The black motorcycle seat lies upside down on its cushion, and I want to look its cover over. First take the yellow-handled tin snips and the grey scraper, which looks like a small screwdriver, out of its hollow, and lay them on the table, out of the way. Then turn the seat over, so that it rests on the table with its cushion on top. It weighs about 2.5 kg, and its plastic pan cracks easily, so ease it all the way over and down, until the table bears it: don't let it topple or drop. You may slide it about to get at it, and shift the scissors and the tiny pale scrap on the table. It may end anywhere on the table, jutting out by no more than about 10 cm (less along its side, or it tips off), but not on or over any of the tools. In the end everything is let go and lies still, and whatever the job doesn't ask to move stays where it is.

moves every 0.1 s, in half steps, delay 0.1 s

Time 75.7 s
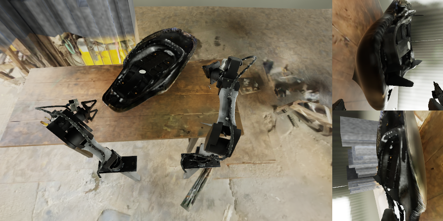C563 R549670407453541579530591471000 L403713370556525579525404512092

R520458420487514494500 L501534504509500495500
R516456432491510495500 L502526502508500497500
R513456427491510495500 L501522504508500497500
R513462425487512494500 L501520506508500497500
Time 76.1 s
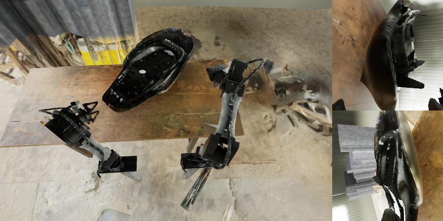C563 R552665399460545580529589465000 L403718370556523579524404511092

R518460416485514494500 L501526504509500495500
R513466427488510496500 L504522503507500495500
R510468429488510496500 L504514503507500495500
R506478434486508498500 L504504503507500495500
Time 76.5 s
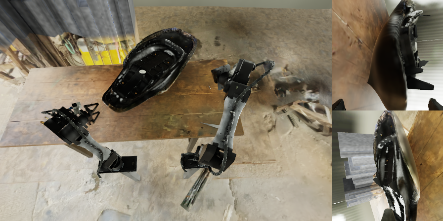C563 R556656388468548582529587460000 L402723370556522580525404509092

R507480438486508498500 L504502503507500495500
R504480442488506496500 L506504501505500493500
R502482448490504497500 L506504501505500493500
R498488457492502497500 L506502501503500492500
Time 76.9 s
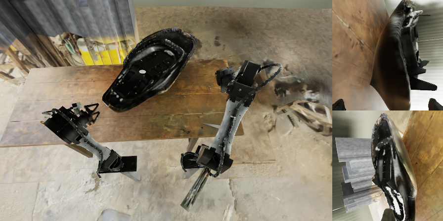C563 R558652382473552581528585455000 L402724371556521580526404508092

R497492463492502499500 L506500499503500492500
R497494467494502499500 L508496499503500492500
R497490467 L508496499503500492500
R496486469496500497500 L508496499503500492500
